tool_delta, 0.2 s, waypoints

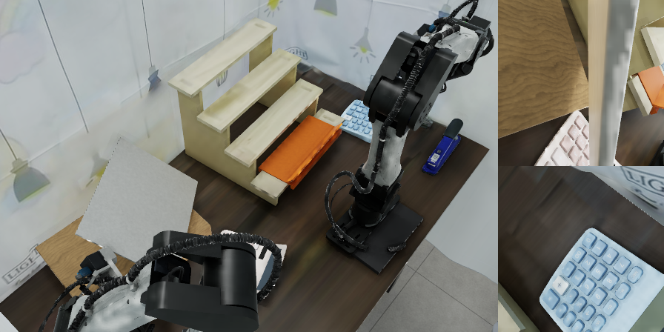R 353 718 840, -35 75 56, 93 37 7, 26. L -160 746 377, 21 33 92, 60 -79 14, 3. Camera 881, 0 77 63, 100 0 0

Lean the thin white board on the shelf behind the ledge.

R500500499500500500501 L538547494502521524497
